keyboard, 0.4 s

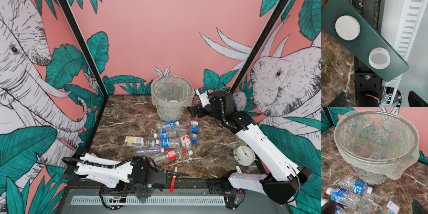R 189 532 466, -43 49 76, 87 0 49, 90. L -83 760 123, -5 100 2, 11 2 -99, 72. Camera 877, 0 76 65, 100 0 0

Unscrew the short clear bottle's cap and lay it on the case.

L> d1
